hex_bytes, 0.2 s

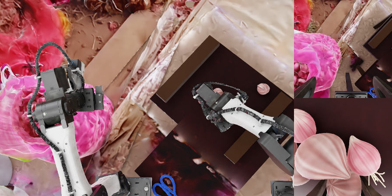R 31 1260 250, -4 100 4, 62 6 -78, 45. L -368 957 278, 1 91 42, 100 0 -2, 94. Camera 1280, -18 95 26, 98 19 0

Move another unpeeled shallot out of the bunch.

7D47F86A18047F97978EE800800800800800800000
